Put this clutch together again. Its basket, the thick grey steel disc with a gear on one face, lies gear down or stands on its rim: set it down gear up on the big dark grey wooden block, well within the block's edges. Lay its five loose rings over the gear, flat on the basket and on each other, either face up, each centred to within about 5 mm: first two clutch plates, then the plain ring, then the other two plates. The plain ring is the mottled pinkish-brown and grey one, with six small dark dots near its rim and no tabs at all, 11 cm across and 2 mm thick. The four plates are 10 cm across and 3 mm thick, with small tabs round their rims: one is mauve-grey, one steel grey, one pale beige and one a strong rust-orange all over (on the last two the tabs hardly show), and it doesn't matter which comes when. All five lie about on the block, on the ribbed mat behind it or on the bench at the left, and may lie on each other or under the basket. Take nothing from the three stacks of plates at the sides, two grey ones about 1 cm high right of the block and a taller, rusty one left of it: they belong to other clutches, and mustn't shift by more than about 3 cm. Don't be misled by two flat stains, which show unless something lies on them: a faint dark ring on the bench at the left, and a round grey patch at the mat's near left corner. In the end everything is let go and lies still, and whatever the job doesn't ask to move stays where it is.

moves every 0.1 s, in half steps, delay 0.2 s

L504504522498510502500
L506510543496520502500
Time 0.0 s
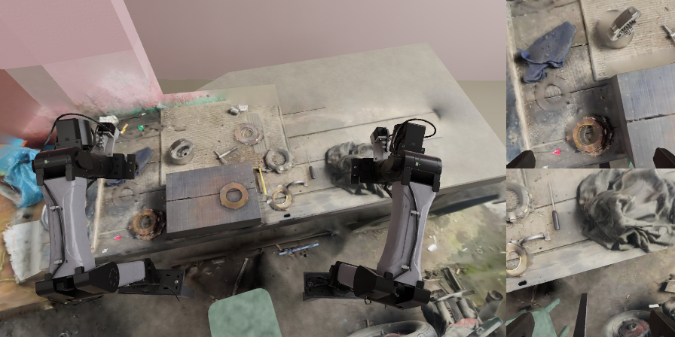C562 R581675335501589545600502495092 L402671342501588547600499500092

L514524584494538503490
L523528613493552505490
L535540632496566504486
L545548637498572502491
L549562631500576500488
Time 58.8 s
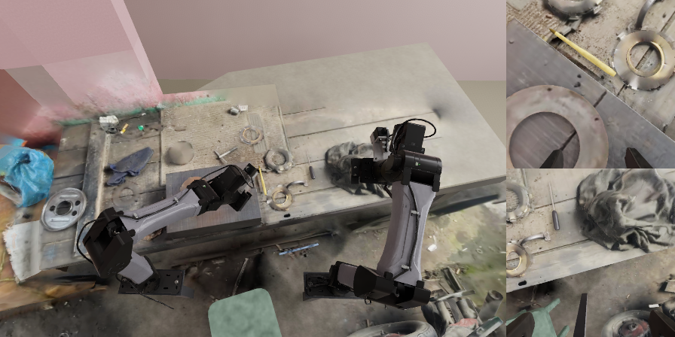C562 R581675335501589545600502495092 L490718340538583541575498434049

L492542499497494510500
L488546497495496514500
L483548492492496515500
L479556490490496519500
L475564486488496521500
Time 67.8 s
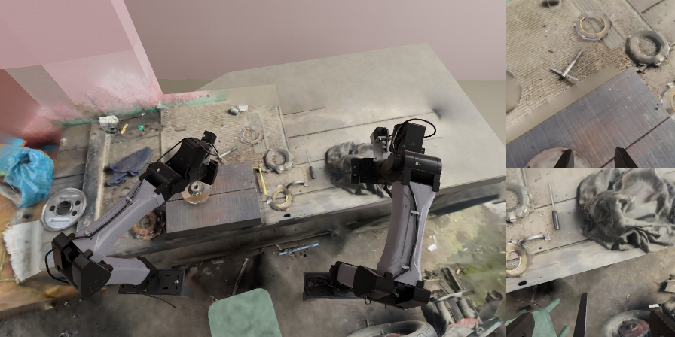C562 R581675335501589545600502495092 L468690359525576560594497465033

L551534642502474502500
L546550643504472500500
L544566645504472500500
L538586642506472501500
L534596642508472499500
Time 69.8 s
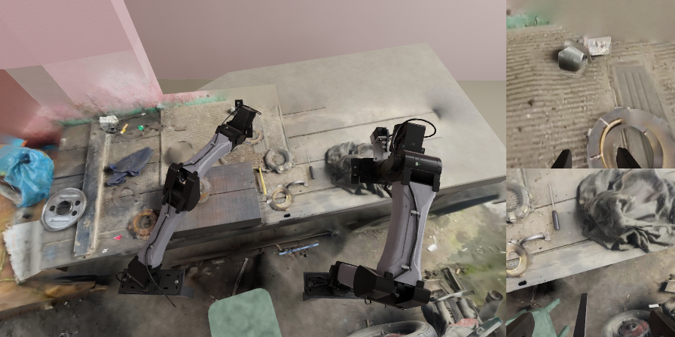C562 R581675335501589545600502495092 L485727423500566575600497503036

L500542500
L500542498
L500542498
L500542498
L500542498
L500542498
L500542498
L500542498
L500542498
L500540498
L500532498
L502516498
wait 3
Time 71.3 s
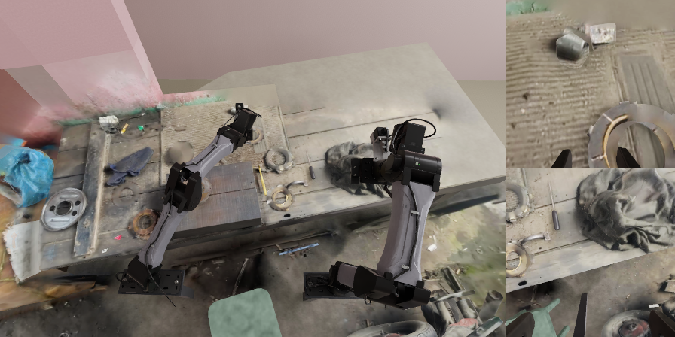C562 R581675335501589545600502495092 L485732422499568573600498504036

hold
hold
L500504498
L500506498
L500506498
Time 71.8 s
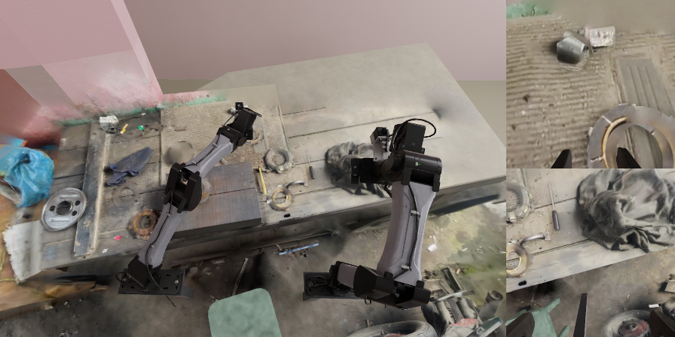C562 R581675335501589545600502495092 L485731423499568574600497504036

L505506486500504500500
L510504477502506498500
L508524475500504500500
L510510483502504498500
L514488497507504495500
L511504491502504498500
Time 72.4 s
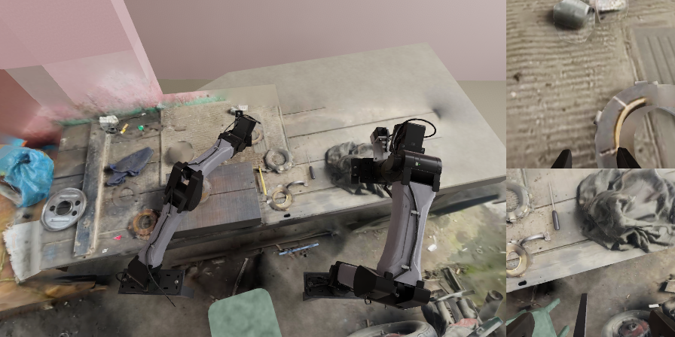C562 R581675335501589545600502495092 L484741421497570572600500504036

L509512489
L507520487498504500500
L506524484
L506528482494504501500
L502536478491504505500
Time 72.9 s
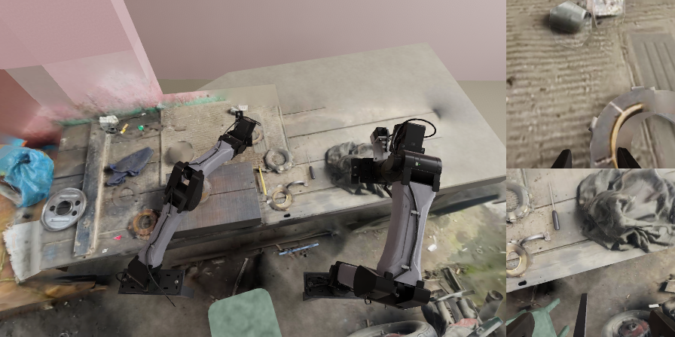C562 R581675335501589545600502495092 L484742422498567574600498504036

L501544474487504507500
L497556470485504509500
L495568467483504510500
L492584461479504512500
L486600454474504516500
L488598455474504516500
L488596455474504516500
L488596455475504514500
L488596455475504514500
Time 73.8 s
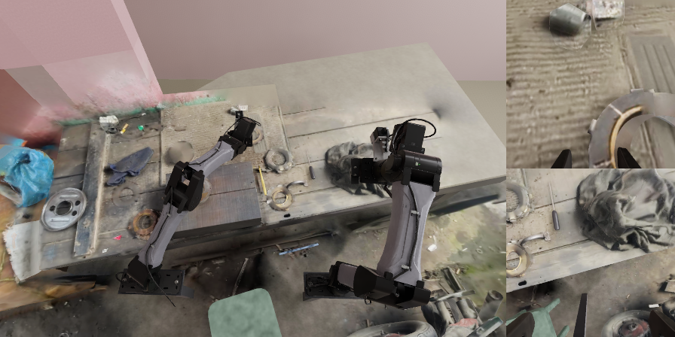C562 R581675335501589545600502495092 L484742422498567574600498505036

L488596455475504514500
L488596455475506514500
L488596455474506516500
L488596455474506516500
L486596454474506516500
L488596455474506516464
L488596455474506516464
L484596454472504515484
L484596454472506515484
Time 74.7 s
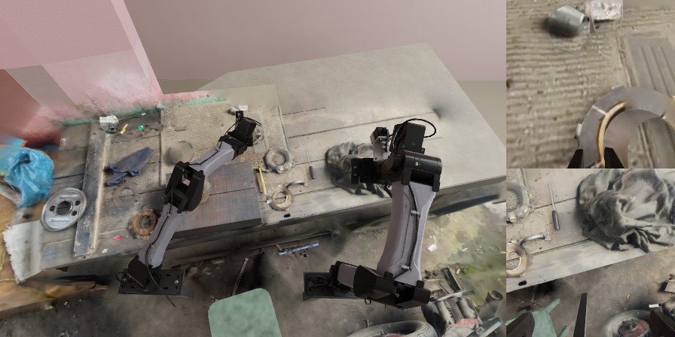C562 R581675335501589545600502495092 L485742422498566575600497505017

L484598454472506515484
L484598454472506515490
L484598454472506515490
L484596454472506515490
L484596454472506515490
L484596454472506515490
L484596454472506515490
L484594454472506515490
L484594454472506515490
L496520478485504507490
L506446503498502500490
L500402496
L493362489498506500490
L473336467498514498490
L457310448498520496490
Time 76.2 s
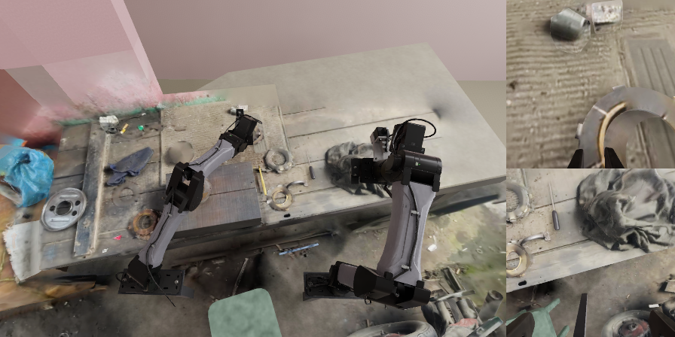C562 R581675335501589545600502495092 L485738422497569572600500505017

L443280430505524492490
L433266429511526489490
L428292415511528489490
L431328401509530491490
L433364385507530493490
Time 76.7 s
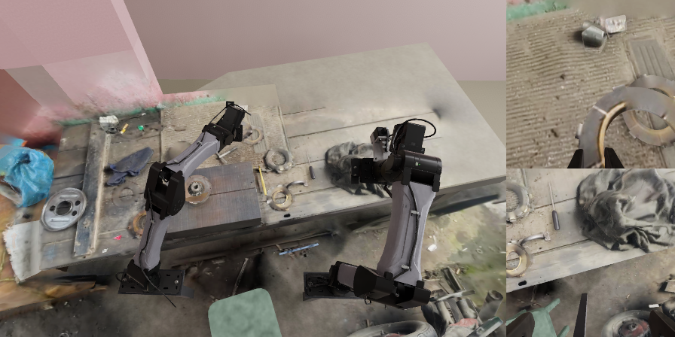C562 R581675335501589545600502495092 L473713409503572569600500496017

L436380377507532493490
L436394369509532491490
L437400363513532489490
L442420358515534489490
L446434356515534487490
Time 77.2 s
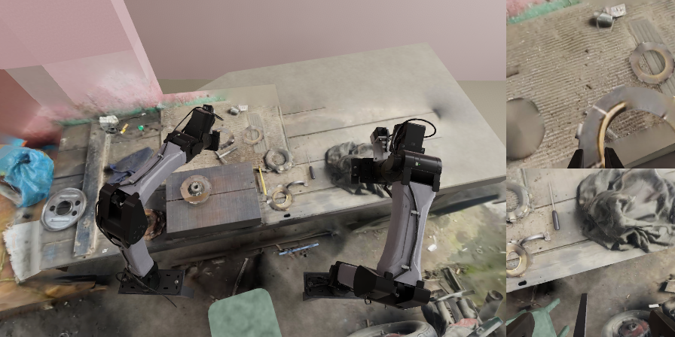C562 R581675335501589545600502495092 L456700384511575565598500483017

L455458361517534488490
L461474364519534488490
L470500378519534488490
L474516397521532488490
L488516443521526488490
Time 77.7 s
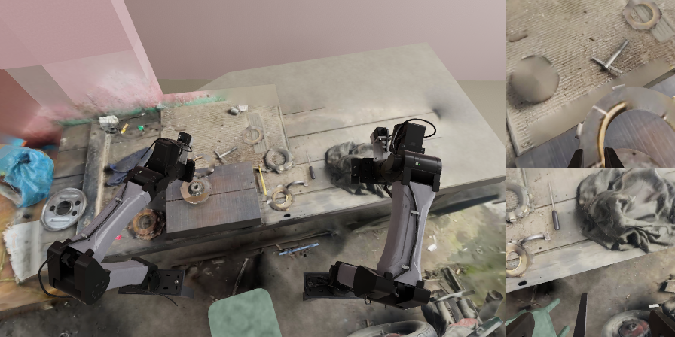C562 R581675335501589545600502495092 L442701355522575562595498469017

L500510480521522490490
L514484505523518488490
L517468510523514488490
L517460510521512488490
L516460506519510490490
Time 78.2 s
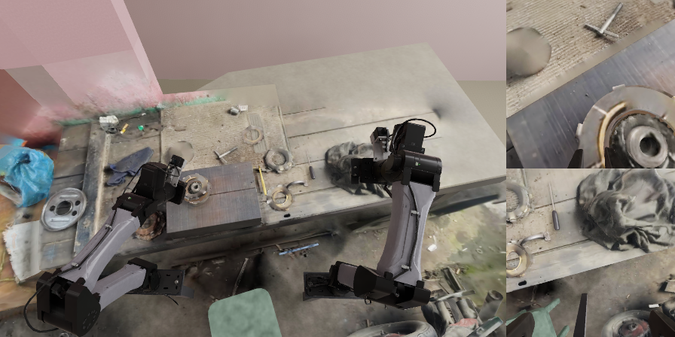C562 R581675335501589545600502495092 L438710347527574561593498462017

L514464503517510492490
L512464503517510492490
L512464503517510492490
L514464503517508492490
L512464503517508490490
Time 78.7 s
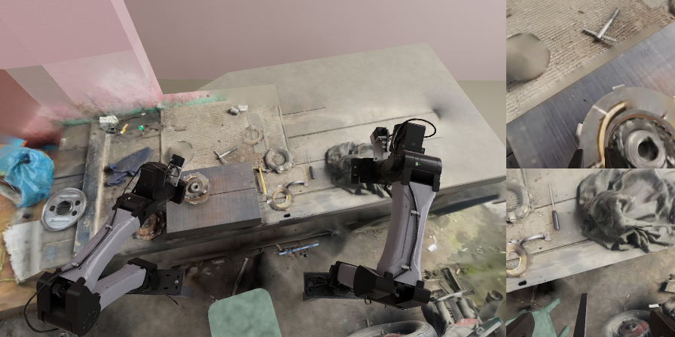C562 R581675335501589545600502495092 L438709347528573562592498461017

L512464501517508490490
L512466501517508492490
L512466501515508491490
L512466501515508491490
L512466501515508491490
L512466501515508491490
L512466501515508491490
L510468501515506491490
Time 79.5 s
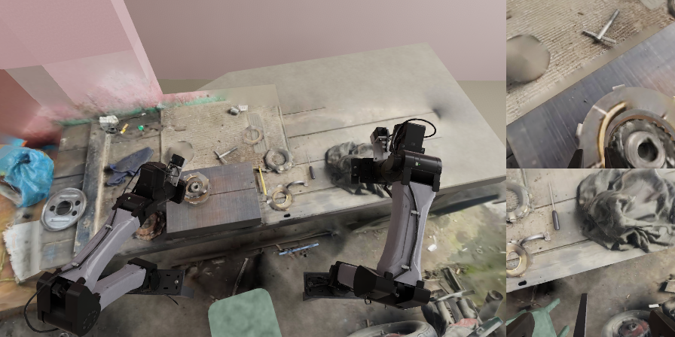C562 R581675335501589545600502495092 L439709347529573562592498460017

L506474501513504493490
L504486500506502497490
L502496500
hold
hold
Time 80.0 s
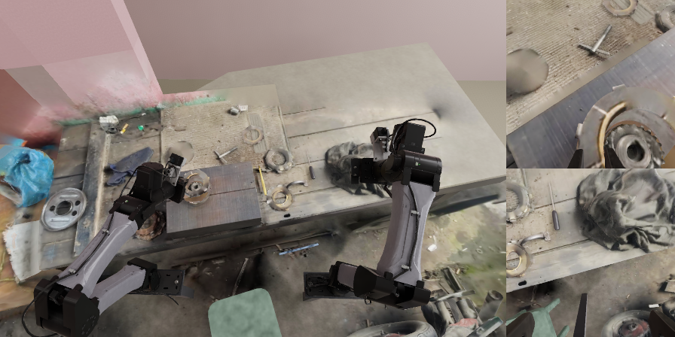C562 R581675335501589545600502495092 L440705348532568566591497458017

L499514494500502500490
L495530489496500500490
L495534489
L498526496500500500490
L502514502
L502510504506500499490
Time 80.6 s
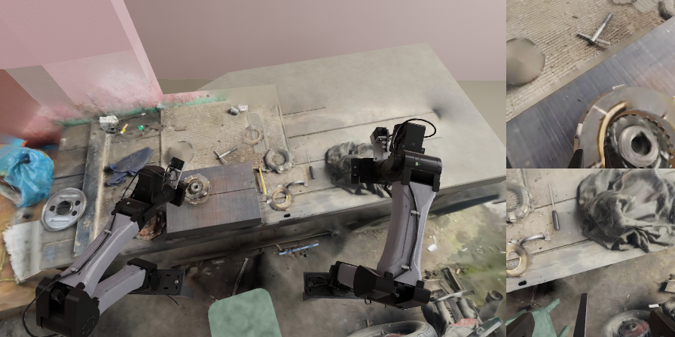C562 R581675335501589545600502495092 L439711346532571563591496458017

L502504504
L502500504
L502498502504500498514
L502498502502500498507
L500498500502500500505
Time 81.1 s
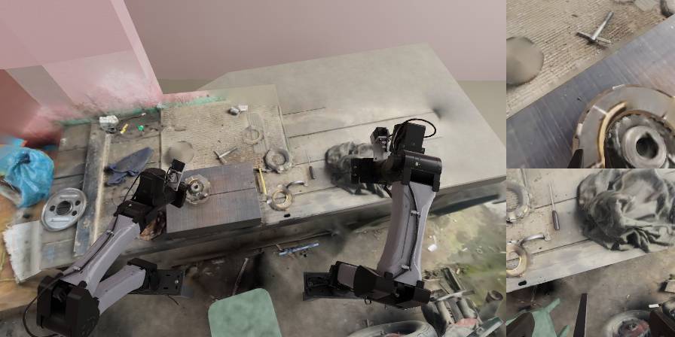C562 R581675335501589545600502495092 L439712346532569565591497458018

hold
hold
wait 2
L500474498
L498450498498498502500
L510412517498502502500
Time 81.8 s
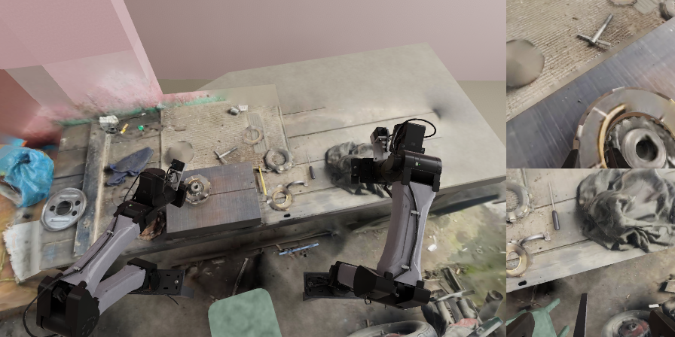C562 R581675335501589545600502495092 L439711346533568565591497458024

L522382538
L547402571496508502504
L565446593487512505500
L582488604483516506507
L594498610485518507505
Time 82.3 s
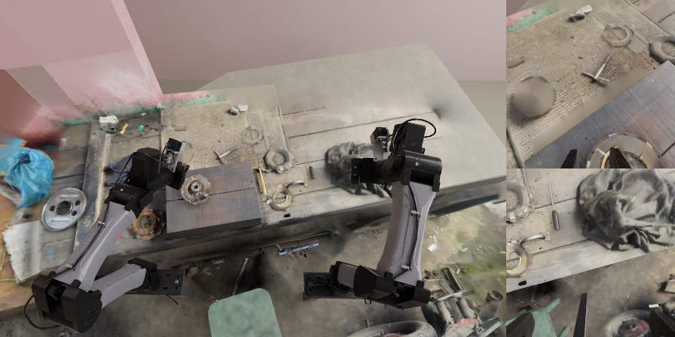C562 R581675335501589545600502495092 L444690359534564569590498457027

L602502610492518503506
L608508611494518501500
L612528607494518501506
L614542606494520503500
L617560598494520503506
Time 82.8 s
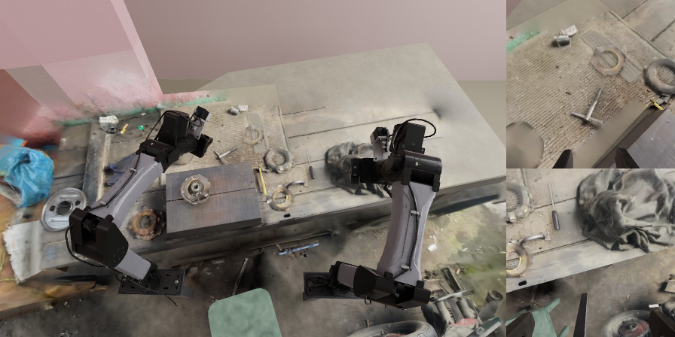C562 R581675335501589545600502495092 L463689384540567563585498448036

L618574592494520503500
L617592580492518503505
L617606574492518503500
L613622557492518503505
L608634545492518503500
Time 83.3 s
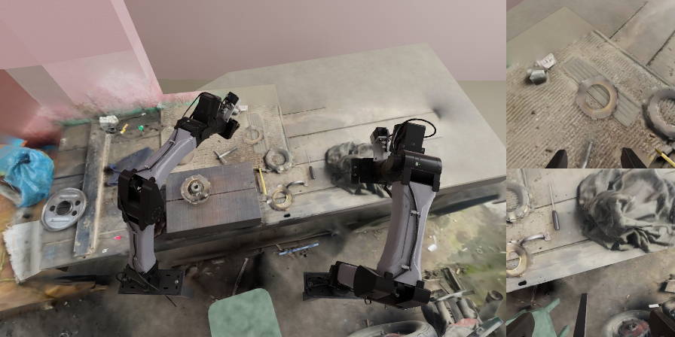C562 R581675335501589545600502495092 L485701406546566559580499440044

L593640531492516503500
L586636528494514501500
L565612518496512500500
L547590515498508500500
L532556505500506500500
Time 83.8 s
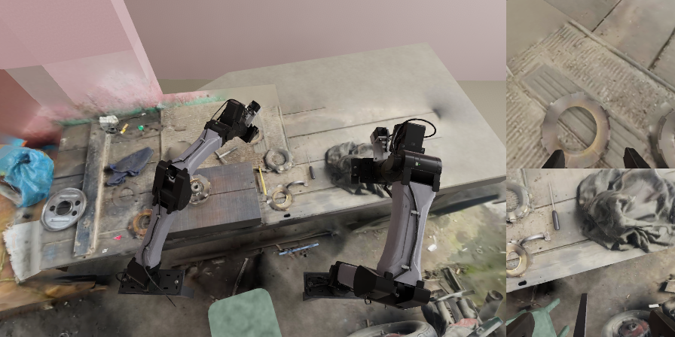C562 R581675335501589545600502495092 L501725414549569552575497433047

L526528505
L524518500
L522518498
L522520498
L520522496
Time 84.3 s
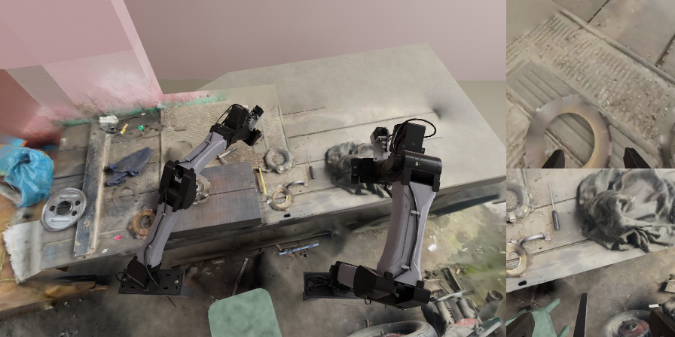C562 R581675335501589545600502495092 L502729415550569552574497433047

L520522496
L521526494
L519526494
L519526494
L519528494
L521526494
L519526494
L519526494
L519528494
L519528494
L519526494
L519528494
L519528494
L521526494
L519528494
L519526494
L519528494
L519528494
L519528494
L529542493496504500500
L537558490494504499500
L538584484490506501500
L533610475486504503500
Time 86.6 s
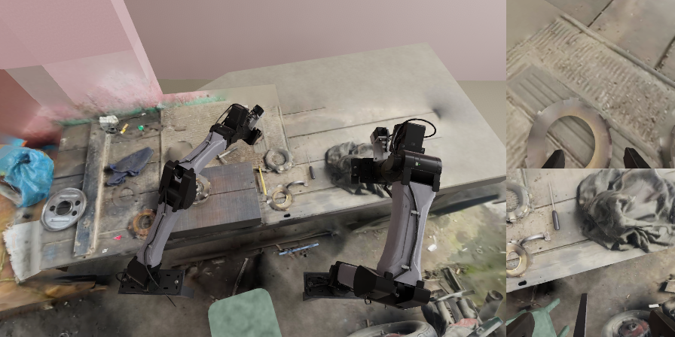C562 R581675335501589545600502495092 L503729416551568553574498432047

L524604478486504503500
L516592481490502501500
L513580485490502501500
L512576485490500501500
L513566487492500501500
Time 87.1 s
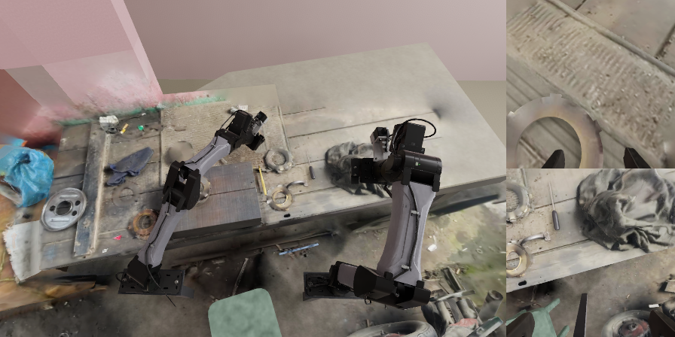C562 R581675335501589545600502495092 L505739414551570550572497431047

L513568485492500501500
L512574483490500501500
L510580481488500503500
L508584479485500505500
L506588477485500505500
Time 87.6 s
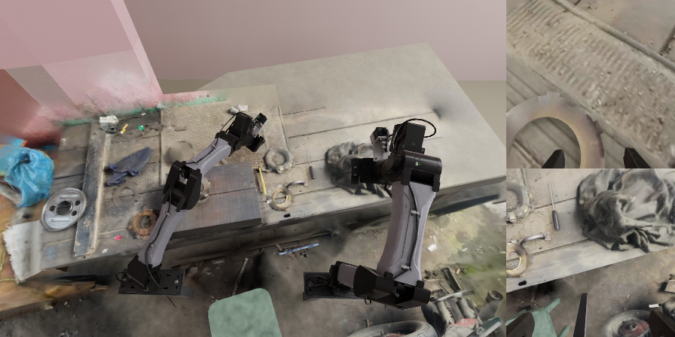C562 R581675335501589545600502495092 L505740415551569551572497431047

L505594472483500506500
L503598470481500506500
L498618462475500510500
L493642453471500513500
L493640453471500513500
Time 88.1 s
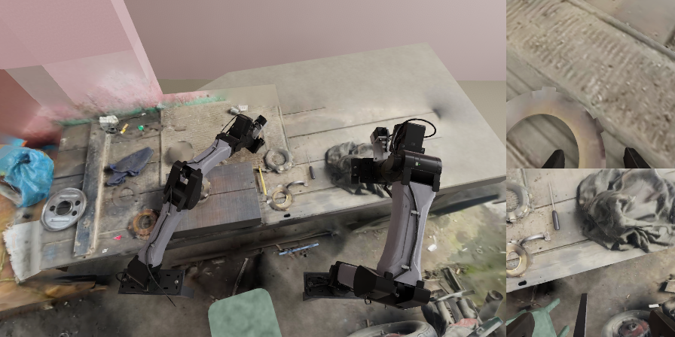C562 R581675335501589545600502495092 L505742414551570551572497431047

L492640455471500513500
L492640455471500513500
L492638455471500513500
L492638455471500513500
L492638455471500513500
L492638455471500513500
L493640453471500513500
L492640455471500513460
L492638455471500513460
L497638447469502513474
L494642441464502515483
L494642441464502515483
L494642441464502515483
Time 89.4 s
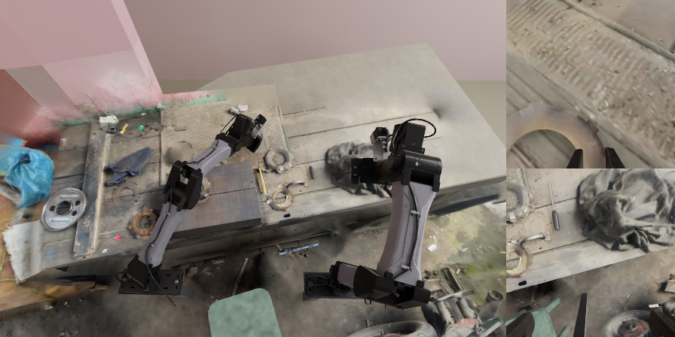C562 R581675335501589545600502495092 L505742416551568553573499431018

L494642441464502515490
L494642441464502515490
L494642441464502515490
L494642441464502515490
L494642441464502515490
L494642441464502515490
L494642441464502515490
L494642441464502515490
L499542466479500508490
L505444490496500500490
L500400482
L495358473494498499490
L483324452498492498490
L470302433502488496490
L455316409502486498490
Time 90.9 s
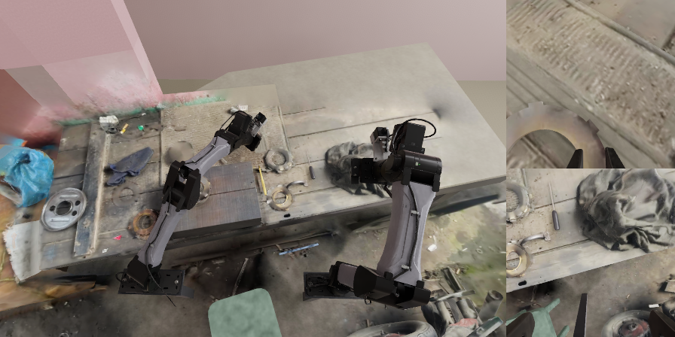C562 R581675335501589545600502495092 L503733413550571550573497432018

L448346396500484500490
L441392386496482504490
L431422381491480505490
L422442376491478505490
L416442375496478504490
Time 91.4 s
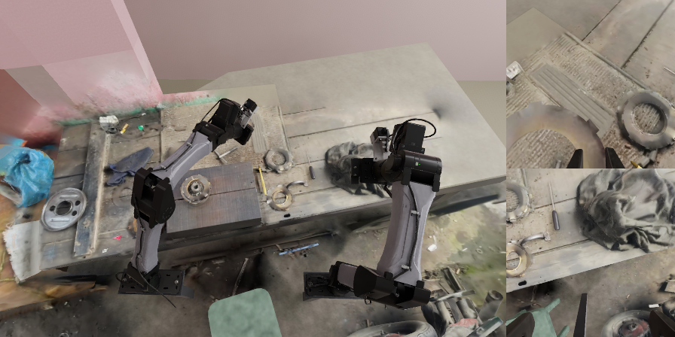C562 R581675335501589545600502495092 L493700394548568555577497436018

L410450373498478502490
L410458375500478502490
L408480374500478502490
L406498374498478502490
L404522376498478502490
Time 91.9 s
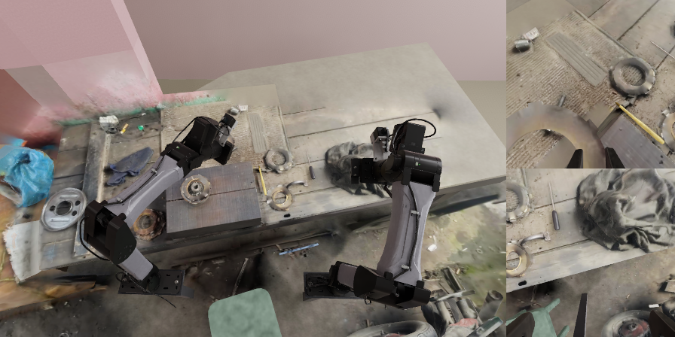C562 R581675335501589545600502495092 L476690368543568559583497444018

L403534382498478502490
L416554395498478502490
L426566410498480502490
L459568446498484502490
L484558478502486502490
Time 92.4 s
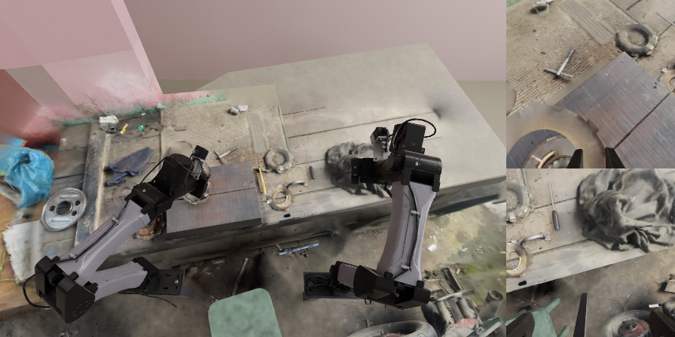C562 R581675335501589545600502495092 L458697343538569562587496451018

L504528504504488498490
L505506511506490499490
L501494514506490499490
L501496512504492498490
L499498508504492500490
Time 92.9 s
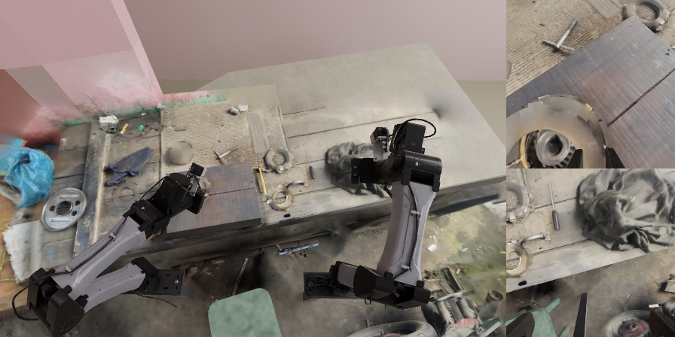C562 R581675335501589545600502495092 L456705339535570563589496454018

L499500508502494500490
L499502506502494502490
L499502506502494502490
L499502506502494502490
L499502506502494502490
L499502506502494502490
L499502506502494502490
L500502504
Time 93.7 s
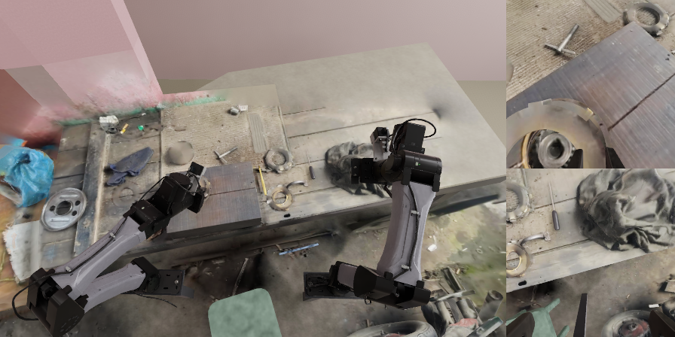C562 R581675335501589545600502495092 L456704339535569564589496455018

L498504504
L498504502
L500504502
L500504502
L500504502
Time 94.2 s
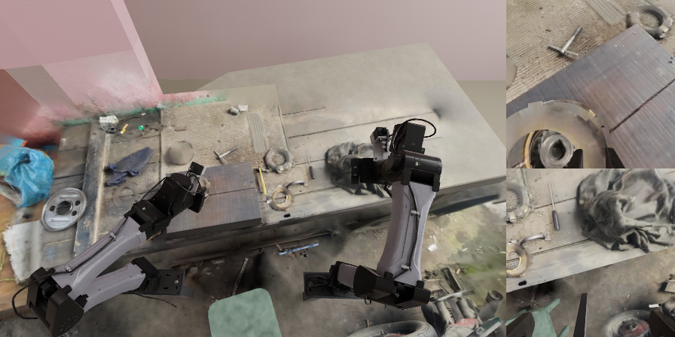C562 R581675335501589545600502495092 L456704340533568565590497457018

L500504500
L500504500
L500504500
L500504500
L500504500
L500504500
L500504500
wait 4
L508510505504502496490
L513520509509502491490
L513526507509502491490
L511518507509502493490
